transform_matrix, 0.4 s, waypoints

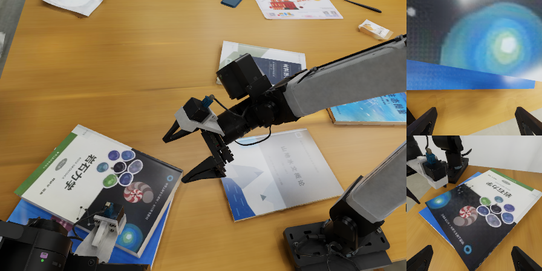R 176 -22 105, -23 88 -43, 97 25 -2, 95. L -4 126 33, 19 -9 -98, -41 -91 1, 95. Camera -112 28 567, 58 -18 -80, -18 -98 9
right matrix: -0.086 0.969 -0.231 0.176 0.417 0.245 0.875 -0.022 0.905 -0.021 -0.425 0.105; gripper: 0.095
left matrix: 0.894 -0.407 0.188 -0.004 -0.396 -0.913 -0.095 0.126 0.211 0.010 -0.977 0.033; gripper: 0.095

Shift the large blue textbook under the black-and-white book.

right matrix: -0.078 0.971 -0.226 0.177 0.422 0.238 0.875 -0.022 0.903 -0.027 -0.428 0.105
left matrix: 0.894 -0.404 0.192 0.002 -0.394 -0.915 -0.091 0.127 0.212 0.006 -0.977 0.018
